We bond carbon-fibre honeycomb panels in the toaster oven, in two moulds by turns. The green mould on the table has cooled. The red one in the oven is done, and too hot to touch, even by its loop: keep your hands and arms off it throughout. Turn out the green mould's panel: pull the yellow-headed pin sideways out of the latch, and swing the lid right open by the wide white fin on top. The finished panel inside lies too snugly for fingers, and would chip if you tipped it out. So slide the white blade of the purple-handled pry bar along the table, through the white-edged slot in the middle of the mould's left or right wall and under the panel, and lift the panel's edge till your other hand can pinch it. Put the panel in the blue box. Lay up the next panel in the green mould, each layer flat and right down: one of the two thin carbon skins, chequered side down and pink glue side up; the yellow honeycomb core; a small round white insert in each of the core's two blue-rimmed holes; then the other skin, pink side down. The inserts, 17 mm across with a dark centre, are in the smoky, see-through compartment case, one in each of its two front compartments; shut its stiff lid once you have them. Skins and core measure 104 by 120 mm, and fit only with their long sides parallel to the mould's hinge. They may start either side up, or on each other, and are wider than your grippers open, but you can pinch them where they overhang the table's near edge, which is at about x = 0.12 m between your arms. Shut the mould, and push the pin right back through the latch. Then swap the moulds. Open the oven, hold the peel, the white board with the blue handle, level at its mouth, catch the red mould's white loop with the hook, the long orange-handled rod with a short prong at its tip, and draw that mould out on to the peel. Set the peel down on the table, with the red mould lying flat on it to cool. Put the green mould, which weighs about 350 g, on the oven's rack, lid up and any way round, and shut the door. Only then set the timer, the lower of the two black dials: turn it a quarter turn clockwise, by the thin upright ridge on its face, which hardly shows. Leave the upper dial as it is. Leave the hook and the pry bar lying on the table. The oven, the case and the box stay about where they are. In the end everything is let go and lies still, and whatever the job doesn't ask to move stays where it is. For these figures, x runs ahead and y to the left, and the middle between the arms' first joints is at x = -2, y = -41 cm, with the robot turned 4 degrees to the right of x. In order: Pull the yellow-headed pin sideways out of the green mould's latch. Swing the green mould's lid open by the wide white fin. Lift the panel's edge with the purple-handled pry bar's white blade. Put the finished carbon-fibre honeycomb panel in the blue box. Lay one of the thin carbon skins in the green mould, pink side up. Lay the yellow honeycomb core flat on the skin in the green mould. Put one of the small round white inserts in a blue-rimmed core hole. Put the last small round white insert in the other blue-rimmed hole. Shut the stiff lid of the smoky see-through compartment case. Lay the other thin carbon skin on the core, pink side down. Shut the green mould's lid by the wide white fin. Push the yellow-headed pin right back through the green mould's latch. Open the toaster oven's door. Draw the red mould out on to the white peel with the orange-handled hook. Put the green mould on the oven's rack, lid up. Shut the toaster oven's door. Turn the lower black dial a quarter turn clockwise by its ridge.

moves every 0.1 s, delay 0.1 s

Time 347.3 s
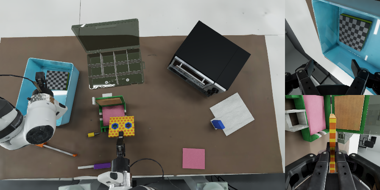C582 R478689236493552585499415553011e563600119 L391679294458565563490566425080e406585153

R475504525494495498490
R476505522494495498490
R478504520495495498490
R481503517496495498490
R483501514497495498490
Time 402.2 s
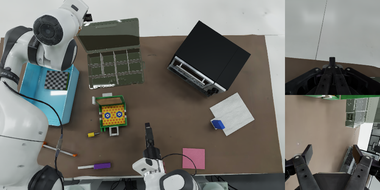C582 R511692240489562578494421562080e574594116 L437660362492576564599501512000e418622204

hold
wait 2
L500506504
L500512509
L500518513
L500522515
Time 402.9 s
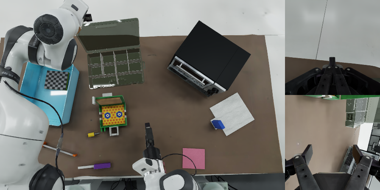C582 R511692240489562578494421562080e574594116 L436661363491577564599501512000e418623205

L502513499499500499500
L504501482497500499500
L506490466496500499500
L506484453495500499500
L504485443493499499500
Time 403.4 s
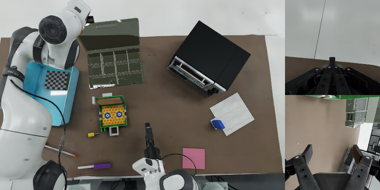C582 R511692240489562578494421562080e574594116 L438665363492578562599501511000e418624206

L503489437492499499500
L503496434491498499500
L502502432490497499500
L502507431490497498500
L502510432490497498500
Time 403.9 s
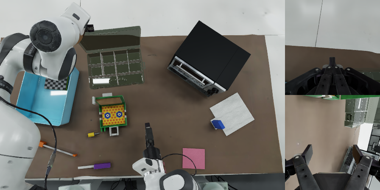C582 R511692240489562578494421562080e574594116 L440660345493583555600502510000e417608194

L502514432490497498500
L501516433490497499500
L501520434490497499500
L501521435490497499500
L501525438490497498500
